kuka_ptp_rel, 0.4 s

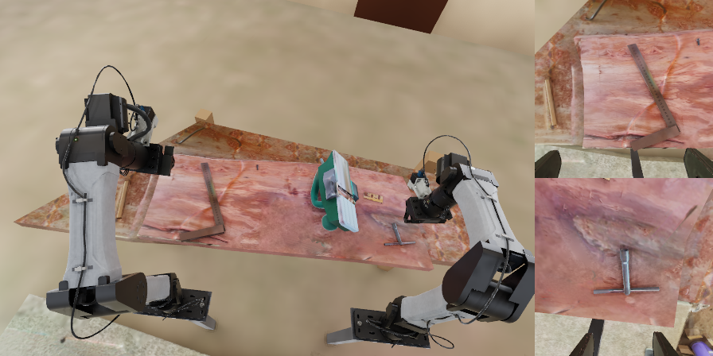R joints -13 91 75 -72 -2 -20, 281 -371 128, 5 2 -100, 13 -99 -1, 44. L joints 13 76 99 -83 7 12, 277 356 312, 51 0 -86, -1 -100 -1, 92. Camera -98 45 872, 54 4 -84, 10 -99 2

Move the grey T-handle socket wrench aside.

R: PTP_REL {A1 -0.02, A2 2.59, A3 -5.84, A4 7.25, A5 0.18, A6 -0.57}
R: GRIP(43.7)
